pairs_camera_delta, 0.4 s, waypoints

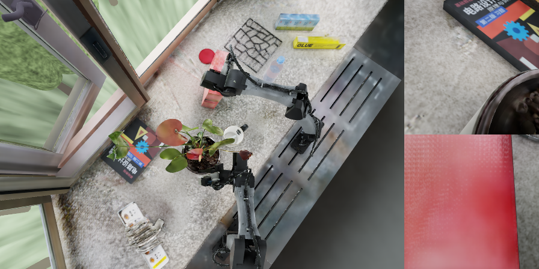R 85 -257 1047, -4 -47 88, 96 22 17, 92. L -2 171 999, -87 1 49, -3 -100 -4, 32. Camera 1168, 0 -19 -98

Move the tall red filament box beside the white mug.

R: position x=-1 y=+1 z=+0 rotation rx=+0.1 ry=-0.2 rz=-0.1 grip=-41 | L: position x=-1 y=-3 z=+1 rotation rx=-0.3 ry=+0.2 rz=-0.1 grip=-32
